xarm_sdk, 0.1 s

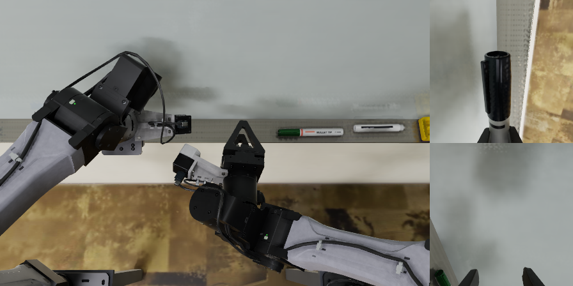R 277 -44 148, 97 -6 -25, 25 -8 97, 41. L 303 160 132, 37 3 -93, -93 0 -37, 16. Camera 62 9 787, 29 -1 -96, 0 -100 1
right.set_servo_cartesian([276.6, -43.6, 147.7, 104.5, -3.4, 85.8])
right.set_gripper_position(375)
left.set_servo_cartesian([302.9, 160.3, 132.1, -158.5, 1.4, -89.2])
left.set_gripper_position(148)

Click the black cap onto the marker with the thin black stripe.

right.set_servo_cartesian([274.1, -86.0, 132.9, 112.2, -5.2, 85.3])
right.set_gripper_position(383)
left.set_servo_cartesian([314.1, 166.1, 100.8, -150.1, 0.1, -89.6])
left.set_gripper_position(0)
